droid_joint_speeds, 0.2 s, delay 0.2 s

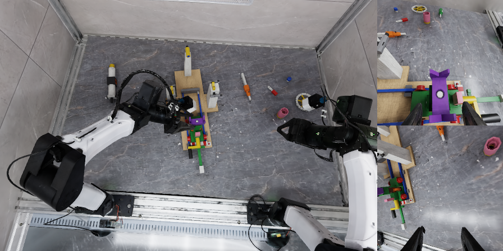R joints -12 68 64 -67 -25 1, 253 -286 198, 37 36 -86, -7 -91 -41, 48. L joints -26 95 54 -11 47 35, 296 20 128, 6 -85 -52, -99 -13 11, 48. Camera 23 20 829, 34 1 -94, 6 -100 1

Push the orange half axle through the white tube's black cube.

[0.00, 0.00, 0.00, 0.00, 0.00, 0.00, 0.49, 0.09, -0.08, 0.04, -0.21, 0.07, 0.11, 0.49]
